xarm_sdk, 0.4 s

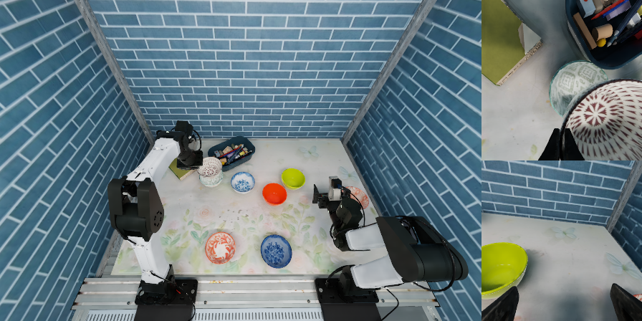R 356 -313 119, 98 -6 -19, -3 -98 17, 93. L 438 244 151, 28 -15 -95, 2 -99 16, 6. Camera -55 63 796, 63 -1 -77, -1 -100 1
right.set_servo_cartesian([356.5, -313.5, 118.6, 138.1, -75.1, 39.3])
right.set_gripper_position(850)
left.set_servo_cartesian([438.1, 244.2, 151.1, 170.5, -16.1, 3.5])
left.set_gripper_position(57)

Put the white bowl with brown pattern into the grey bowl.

left.set_servo_cartesian([453.3, 247.8, 148.7, 168.6, -18.1, 3.2])
left.set_gripper_position(0)
